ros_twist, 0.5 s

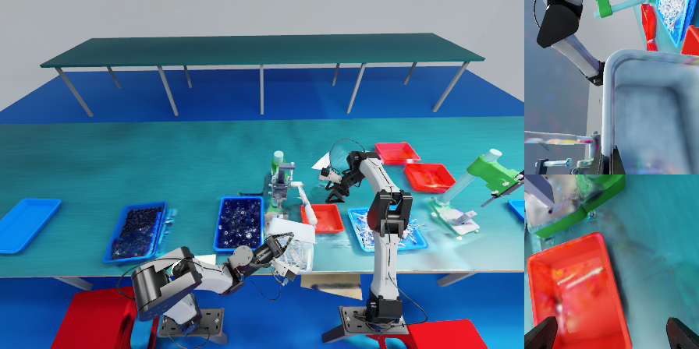R 457 -236 120, -2 59 -81, 95 -25 -21, 92. L 212 -32 216, 53 -84 11, 27 4 -96, 6. Camera -107 59 876, 68 0 -74, -1 -100 -1

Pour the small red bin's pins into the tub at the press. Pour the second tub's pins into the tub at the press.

right_twist: {linear: {x: 0.000, y: 0.001, z: 0.000}, angular: {x: 0.00, y: 0.00, z: 0.00}}
right_gripper: {position: 0.092}
left_twist: {linear: {x: 0.002, y: 0.000, z: 0.000}, angular: {x: 0.01, y: 0.00, z: 0.00}}
left_gripper: {position: 0.000}
